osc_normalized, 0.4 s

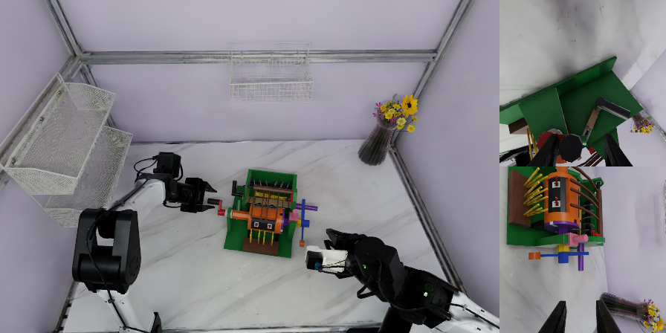R 207 -154 200, 80 34 -48, 55 -11 83, 26. L 393 166 106, 27 -66 -70, 87 -15 48, 44. Camera -116 60 878, 64 -2 -77, -2 -100 0

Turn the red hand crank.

[0.000, 0.000, 0.000, 0.000, 0.000, 0.000, 0.46, -0.087, 0.189, 0.203, 0.005, 0.020, -0.011, 0.06]
